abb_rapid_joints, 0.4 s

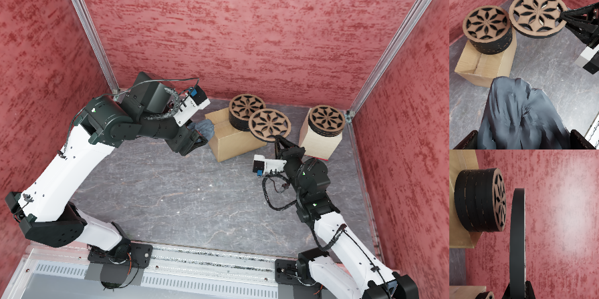R joints 22 53 29 24 -2 -90, 324 -167 278, 92 40 -1, 1 0 100, 9. L joints -40 81 111 -74 8 6, 243 71 381, 46 -55 -70, -76 -65 1, 74. Camera -159 -31 904, 56 3 -83, 10 -99 3
T_ROB_R: MoveAbsJ [22.2,53.2,28.8,24.2,-1.5,-89.7], vmax, fine, tool0;
T_ROB_R: g_MoveTo 9.3;
T_ROB_L: MoveAbsJ [-39.8,81.0,110.8,-73.8,7.7,6.1], vmax, fine, tool0;
T_ROB_L: g_MoveTo 73.6;

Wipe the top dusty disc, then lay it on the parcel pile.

T_ROB_R: MoveAbsJ [32.0,50.6,31.8,19.2,-0.6,-89.7], vmax, fine, tool0;
T_ROB_R: g_MoveTo 0.0;
T_ROB_L: g_MoveTo 32.2;
